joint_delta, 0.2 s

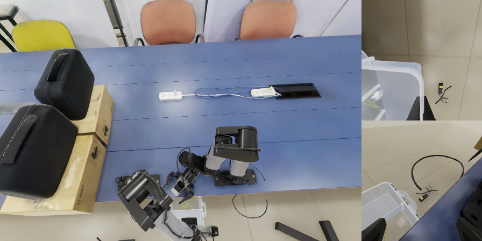R joints 76 98 12 47 -49 -42, -60 69 20, -61 69 -40, 69 71 16, 92. L joints -137 114 57 -35 -12 -46, -193 -7 -58, 17 -13 -98, -98 1 -18, 2. Camera -182 19 835, 54 0 -84, -5 -100 -3

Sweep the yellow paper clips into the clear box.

R551470489433500456501 L523531546484497525498
